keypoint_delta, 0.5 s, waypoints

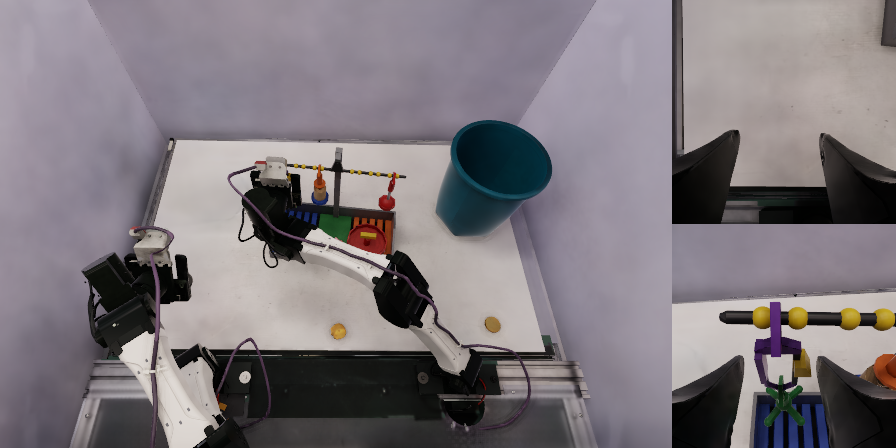R -115 754 560, 10 8 99, 100 -1 -10, 57. L -346 785 301, 0 65 76, 100 0 0, 64. Camera 987, 2 87 49, 100 -2 0

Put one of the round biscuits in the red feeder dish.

R496499491508496503516500493 L501499501495501499504501499
